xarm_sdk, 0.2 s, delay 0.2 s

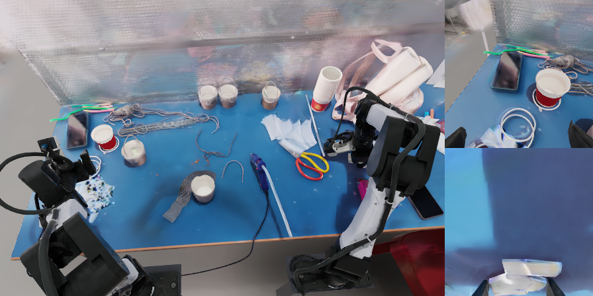R 347 -452 15, -7 -25 -97, 98 -21 -2, 47. L 339 461 153, 90 25 -37, 27 -96 1, 88. Camera -95 36 828, 54 -2 -84, -7 -100 -1
right.set_servo_cartesian([347.1, -451.9, 15.2, -178.8, 15.1, 78.2])
right.set_gripper_position(434)
left.set_servo_cartesian([339.2, 461.4, 153.4, 178.8, -68.3, 16.7])
left.set_gripper_position(815)

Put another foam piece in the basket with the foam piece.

right.set_servo_cartesian([356.1, -459.1, 44.6, -179.1, 15.0, 77.8])
right.set_gripper_position(404)
left.set_servo_cartesian([339.3, 461.3, 153.5, 178.8, -68.3, 16.7])
left.set_gripper_position(809)
